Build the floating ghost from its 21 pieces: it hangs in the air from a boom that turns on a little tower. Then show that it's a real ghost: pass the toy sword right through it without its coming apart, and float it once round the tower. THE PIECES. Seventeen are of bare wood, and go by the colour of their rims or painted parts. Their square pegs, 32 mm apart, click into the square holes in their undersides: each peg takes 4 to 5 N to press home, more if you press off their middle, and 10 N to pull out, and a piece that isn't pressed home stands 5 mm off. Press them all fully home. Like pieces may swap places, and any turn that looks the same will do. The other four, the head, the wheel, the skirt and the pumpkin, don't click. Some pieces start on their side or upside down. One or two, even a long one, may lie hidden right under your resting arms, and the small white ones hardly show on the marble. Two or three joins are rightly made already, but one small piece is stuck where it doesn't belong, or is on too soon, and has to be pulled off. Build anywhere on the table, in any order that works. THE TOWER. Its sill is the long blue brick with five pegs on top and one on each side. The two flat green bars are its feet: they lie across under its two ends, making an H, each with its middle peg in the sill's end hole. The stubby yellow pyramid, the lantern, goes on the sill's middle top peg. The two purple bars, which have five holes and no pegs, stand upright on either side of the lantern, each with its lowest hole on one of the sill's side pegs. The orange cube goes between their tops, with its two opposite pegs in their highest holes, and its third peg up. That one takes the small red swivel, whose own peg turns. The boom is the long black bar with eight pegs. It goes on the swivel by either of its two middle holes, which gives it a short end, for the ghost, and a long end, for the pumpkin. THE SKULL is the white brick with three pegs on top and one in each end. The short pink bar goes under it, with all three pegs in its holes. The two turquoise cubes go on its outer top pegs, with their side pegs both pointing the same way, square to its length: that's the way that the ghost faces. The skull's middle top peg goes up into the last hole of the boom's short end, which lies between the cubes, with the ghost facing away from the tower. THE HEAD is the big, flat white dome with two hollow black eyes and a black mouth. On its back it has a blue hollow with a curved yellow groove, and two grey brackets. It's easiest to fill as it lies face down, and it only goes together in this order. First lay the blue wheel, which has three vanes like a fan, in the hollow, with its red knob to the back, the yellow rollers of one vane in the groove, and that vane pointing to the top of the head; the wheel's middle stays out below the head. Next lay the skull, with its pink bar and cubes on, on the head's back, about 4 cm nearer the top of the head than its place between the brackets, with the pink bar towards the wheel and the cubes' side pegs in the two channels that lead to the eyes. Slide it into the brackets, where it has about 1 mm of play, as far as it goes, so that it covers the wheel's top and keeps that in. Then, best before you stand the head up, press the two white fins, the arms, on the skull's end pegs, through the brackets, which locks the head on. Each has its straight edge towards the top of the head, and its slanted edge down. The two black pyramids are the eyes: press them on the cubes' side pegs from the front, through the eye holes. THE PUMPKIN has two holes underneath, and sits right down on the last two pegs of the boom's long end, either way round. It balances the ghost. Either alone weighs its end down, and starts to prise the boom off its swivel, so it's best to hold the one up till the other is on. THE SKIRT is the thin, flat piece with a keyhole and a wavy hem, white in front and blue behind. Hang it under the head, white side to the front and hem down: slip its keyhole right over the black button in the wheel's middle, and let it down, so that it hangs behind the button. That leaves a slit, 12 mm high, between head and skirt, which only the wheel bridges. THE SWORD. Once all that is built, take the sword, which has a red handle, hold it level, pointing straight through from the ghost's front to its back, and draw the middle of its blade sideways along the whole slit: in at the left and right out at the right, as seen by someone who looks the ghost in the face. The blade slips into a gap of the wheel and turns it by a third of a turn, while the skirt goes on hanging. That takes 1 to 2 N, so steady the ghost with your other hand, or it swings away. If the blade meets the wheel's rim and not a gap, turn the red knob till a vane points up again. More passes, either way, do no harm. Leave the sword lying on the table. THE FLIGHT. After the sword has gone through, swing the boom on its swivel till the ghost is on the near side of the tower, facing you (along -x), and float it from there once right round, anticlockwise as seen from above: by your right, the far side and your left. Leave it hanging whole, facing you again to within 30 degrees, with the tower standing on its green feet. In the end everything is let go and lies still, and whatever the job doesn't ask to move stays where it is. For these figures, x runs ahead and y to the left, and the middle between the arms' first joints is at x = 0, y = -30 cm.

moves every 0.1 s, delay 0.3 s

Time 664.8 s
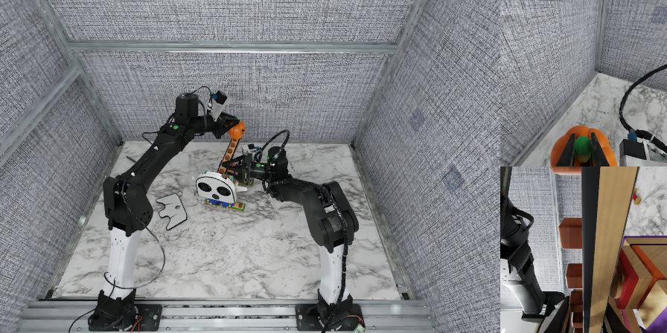C550 R477666386401501514501600501026 L489644423584525548549501413014

hold
hold
L500498500
hold
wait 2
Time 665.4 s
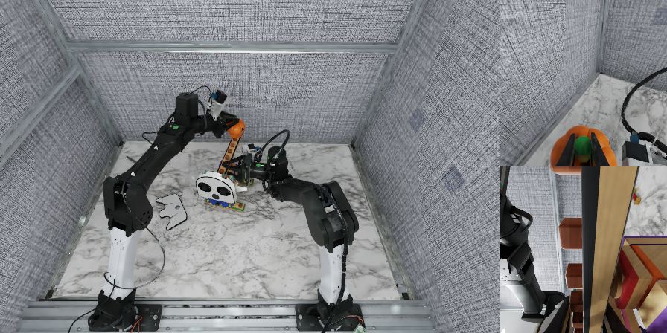C550 R477666386401501514501600501026 L489643423584524549550502414014

hold
L500501499
L501502500499501500490
L501502500
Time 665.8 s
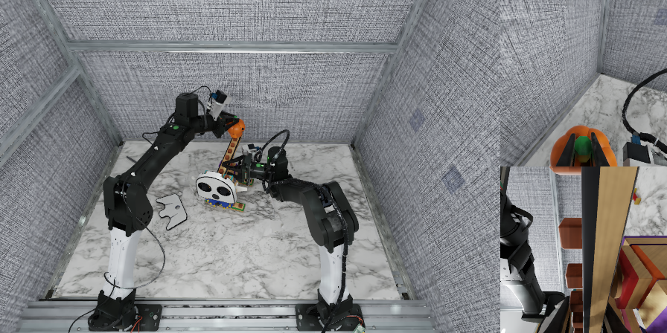C550 R477666386401501514501600501026 L489643423584524550551502414014

L501502500498501500490
L501502500
hold
L501502500
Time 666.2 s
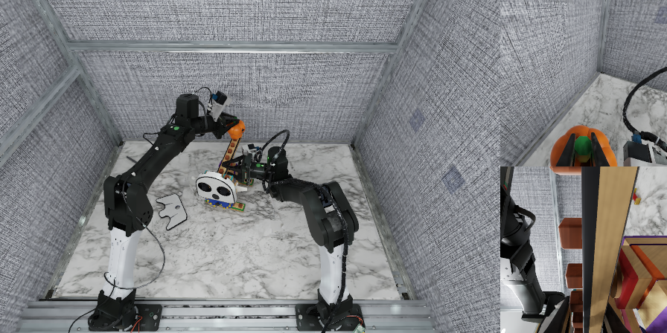C550 R477666386401501514501600501026 L489644423583524549551501414014

L501502500
hold
hold
L500502500
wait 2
L501499498
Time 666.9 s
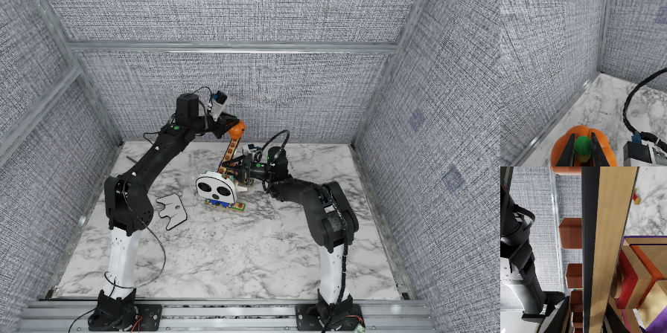C550 R477666386401501514501600501026 L489645424583525549551501414014

L501499498
L501498499
hold
L501498499
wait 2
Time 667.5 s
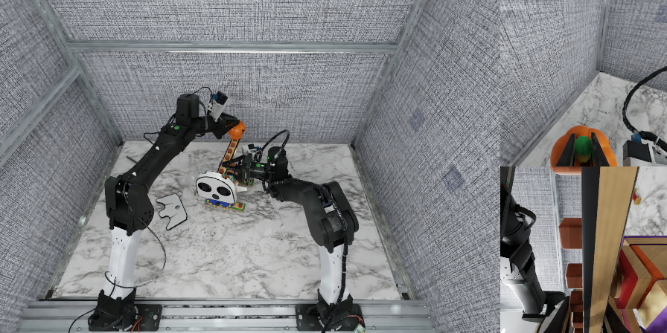C550 R477666386401501514501600501026 L489645424584525549550500414014

hold
L500499499501500500490
L500499500
L499500500501500501490
L499501500
L499502500
L500503500500500501490
L500504500
L500505500
L499505500
L499505500
L500505500
L500505500
L500505500
L499505501
L499505501
L499505500
L500505500
L500505500
L500505500
L500505500
L500505500
L499505501
L499505501
L499504501
L500504500
L500504500
L500504500
L499504500
L499504501
L499503501
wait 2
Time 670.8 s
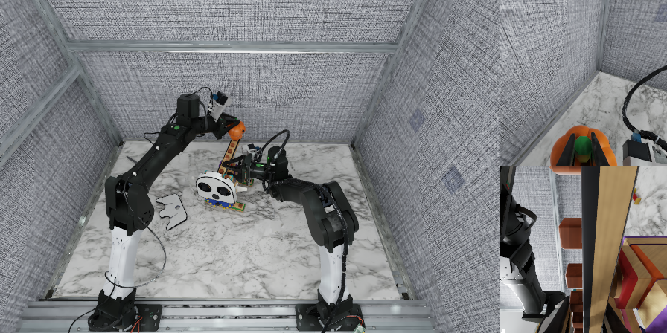C550 R477666386401501514501600501026 L489646424584526548550500413014

hold
hold
L500503500499500500490
L500504501
L500504501
L501504501
L501504500
L501504500
L500504501
L500503501
L500503501
L501503500
L501503500
L501503501
L500503501
L500503501
L500503501
L500503501
L500503501
L501503500
L501503500
L501502500
L500502501
L500502501
L500502500
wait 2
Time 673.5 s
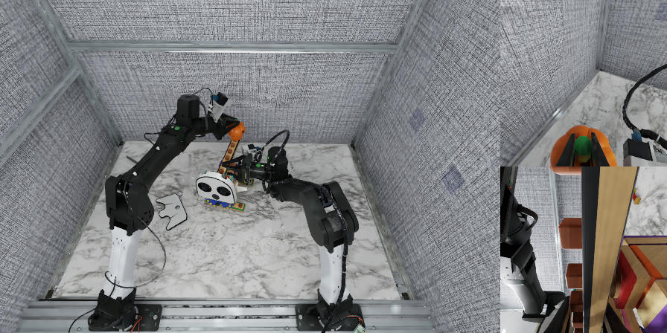C550 R477666386401501514501600500026 L489647424584526548550500413014

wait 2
L501500500
L501501500
L501502500499500500490
L501503500
L501503501
L501505501
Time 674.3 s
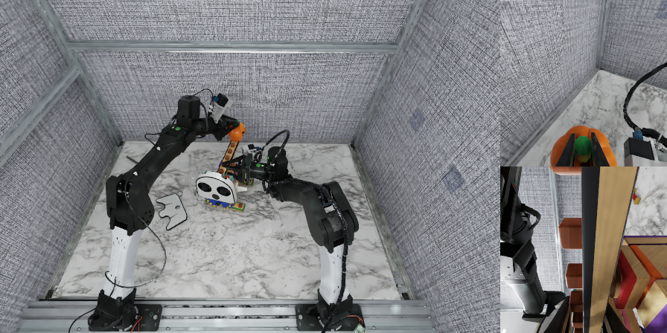C550 R477666386401501514501600500026 L489648424583527548550499413014

L501505501
L501504501
L501502501
L500502501
L501502501
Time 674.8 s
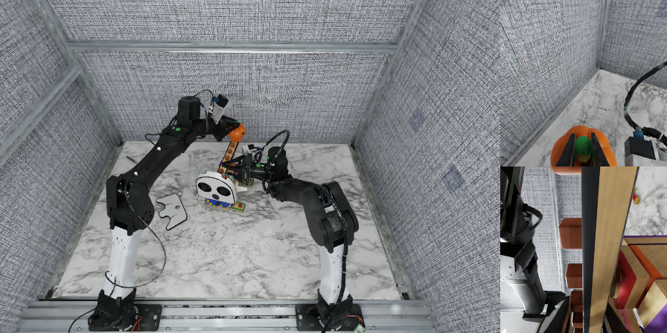C550 R477666386401501514501600500026 L489649424583527548550499413014

L501502501
L500502501
L500502501
L501502501
L501502501
L501502501
L501502501
L501502501
L501502501
L500502501
L500502500
L500502500
hold
L500502500
hold
L500502500
L500502500
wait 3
L500502500499500501515
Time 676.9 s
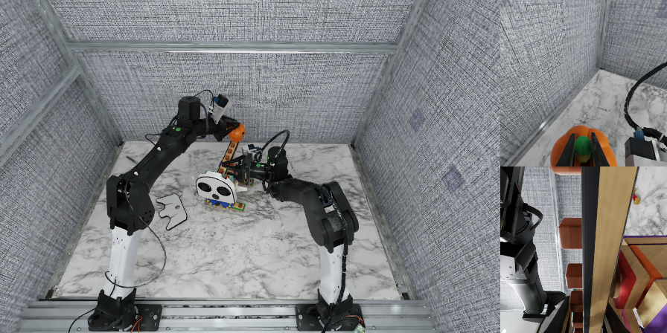C550 R477666386401501514501600500026 L489649424583527548550499413014

L500502500499500501515
L500502500499500501512
R500498500 L500504499
R500498500 L500505499
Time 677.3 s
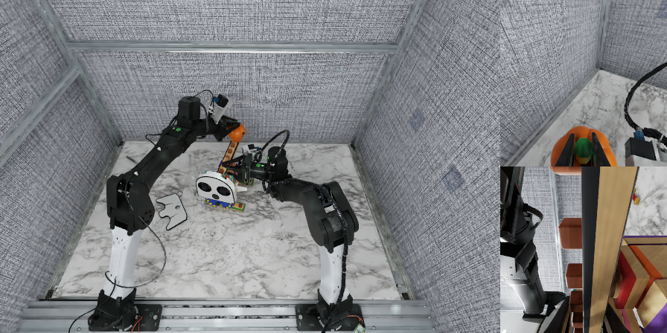C550 R477667386401501514501600500026 L489648424584526548550500413021

R500498500 L500505499
R500498500 L499504499
R500498500 L499505499
R500498500 L499505499
R500498500 L499505500
R500498500 L493503496
R500498500 L487501493
R500498500 L474498488
L463490482499500501500
L465486483
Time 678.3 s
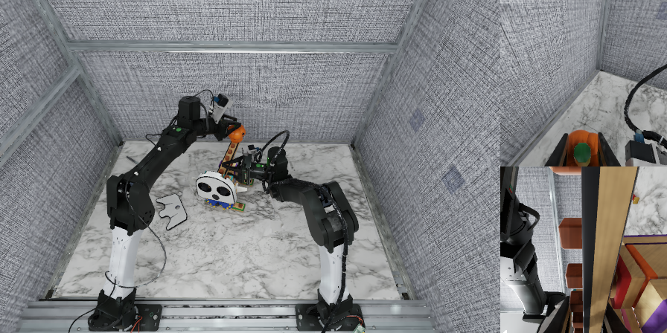C550 R477667386401501514501600499026 L490649424584526548550500413027

L462490486500499500527
L462496487502500500527
L465501486501501501514
L464504485
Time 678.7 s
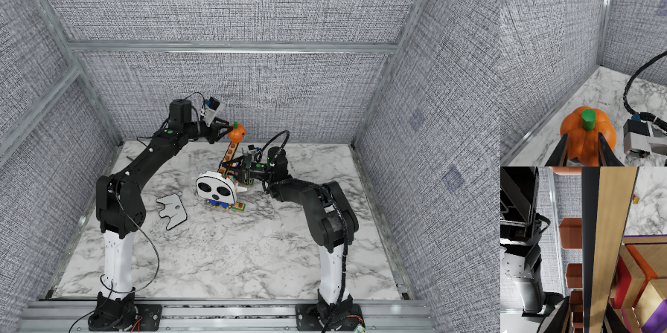C550 R477667386401501514501600499026 L481650422583527548551498414034

L465505482502501501500
L465509477502501502500
L475500482503501501500
L476501481500498505500
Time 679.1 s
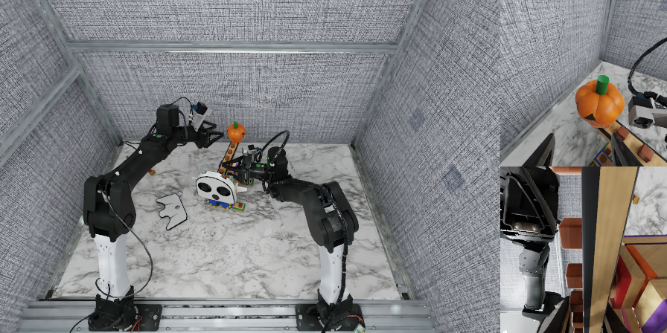C550 R477667386401501514501600499026 L471655419582529549552496415054

L476505478497496509500
L473511475492493515500
L470516477487489519500
L468523478484488523500
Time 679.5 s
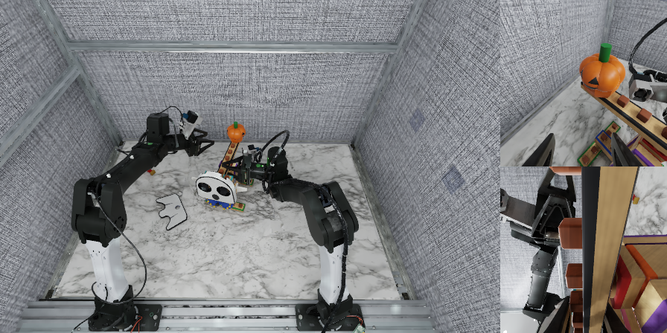C550 R477667386401501514501600499026 L463660415581531549552497415054

L467528476482488525500
L467527475481489526500
L468523472482490527500
L468520469482492528500
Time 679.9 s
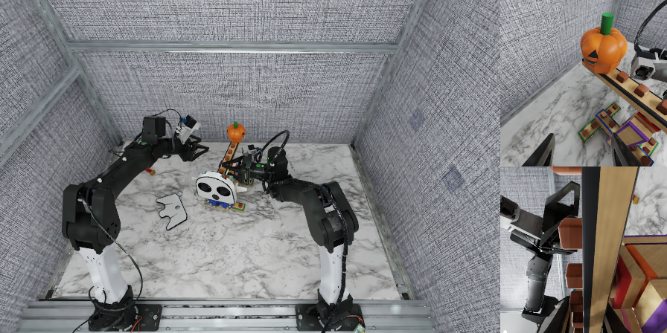C550 R477667386401501514501600499026 L457665410572547551559498419054

L467522467482494528500
L467525464481496528500
L466528463479497529500
L466532461478498529500
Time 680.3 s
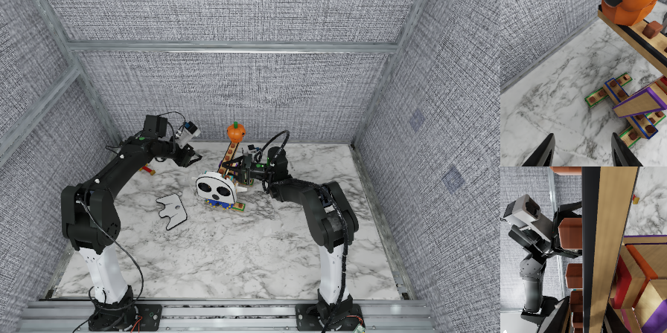C550 R477667386401501514501600499026 L450672406555568549566501425054

L466535461477499529500
L465542458475500529500
L464542457474501530500
L463539456474503529500
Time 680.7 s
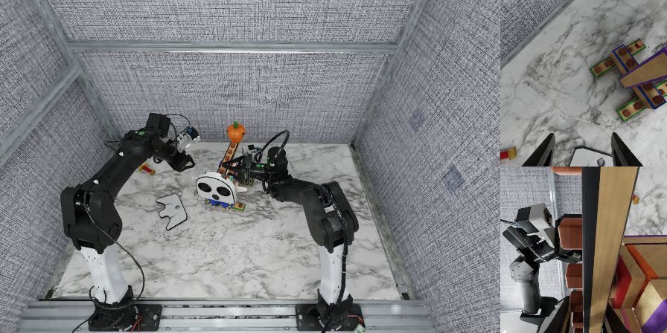C550 R477667386401501514501600499026 L444676400536584541567507426054

L463535456474504529500
L462533454474506528500
L462532452473506528500
L463530451473507527500
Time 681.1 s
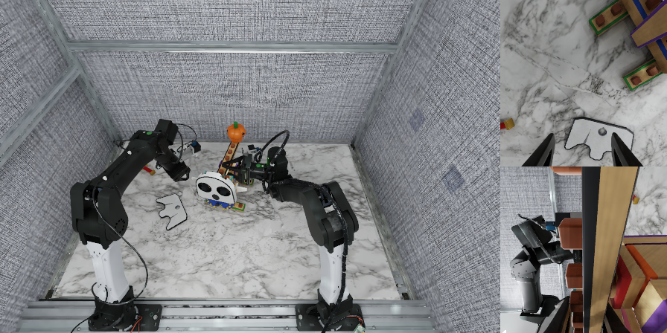C550 R477667386401501514501600499026 L437687393515596525565509424054

L466528452474507525500
L469523455477507521500
L471521456478506518500
L473518458479505516500
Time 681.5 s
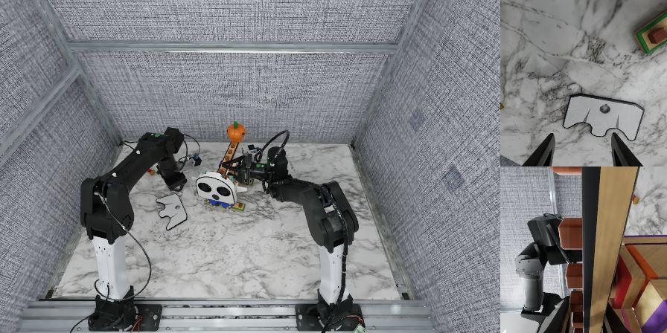C550 R477667386401501514501600499026 L430696386496599509559510420054

L476516461480504514500
L478514463481504513500
L480512464482504512500
L482509466483503511500
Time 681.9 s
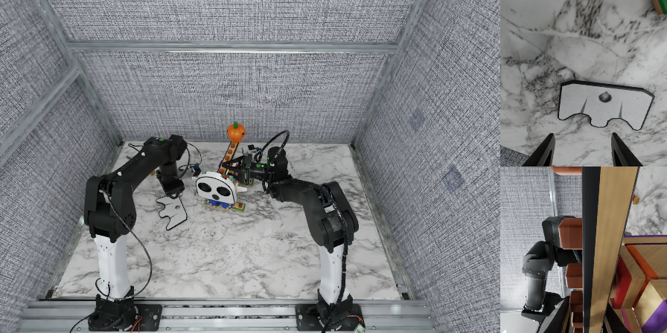C550 R477667386401501514501600499026 L426701381485599501554509416054

L483509466483503511500
L482509466483503510500
L481510464482503511500
L482508466483503510500
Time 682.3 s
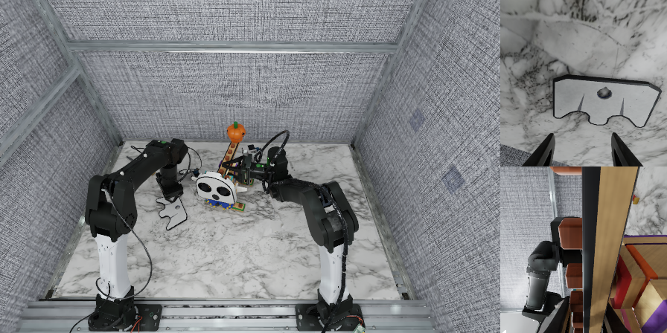C550 R477667386401501514501600499026 L424704379481598498552508415054

L484506468484502509500
L485504470485502508500
L486503471485502508500
L486503471485502508500
